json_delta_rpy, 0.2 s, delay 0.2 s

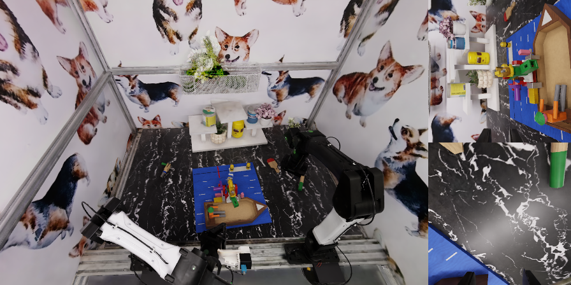R 290 -270 131, -2 0 -100, -58 -81 1, 35. L 41 50 232, 80 -46 -39, -43 0 -90, 16. Camera -145 74 863, 66 -1 -75, -3 -100 -2

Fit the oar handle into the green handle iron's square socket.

{"right": {"position": {"x": 7.9, "y": -23.9, "z": -13.5}, "rotation": {"roll": -0.2, "pitch": 0.2, "yaw": 1.1}, "grip": 0.41}}
